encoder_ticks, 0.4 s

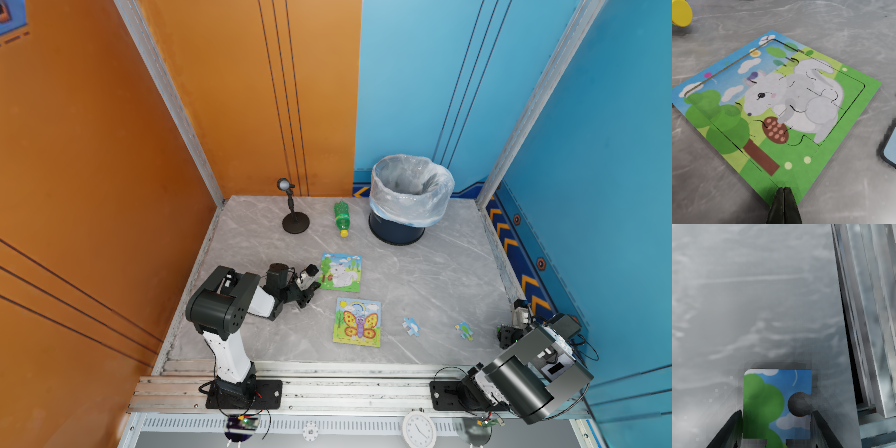R joints -59 72 24 -23 -17 -43, 156 -470 17, 41 -12 -90, -23 -97 3, 40. L joints -15 105 26 41 34 25, 326 122 18, 49 -71 -51, -83 -56 -1, 0. Camera -122 48 897, 64 1 -77, 1 -100 -1
1374,2862,2321,1781,1853,1553,40,1881,3242,2345,2511,2436,2328,0

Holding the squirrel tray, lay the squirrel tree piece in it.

1451,2737,2344,1690,1878,1623,37,1880,3247,2340,2483,2426,2330,0
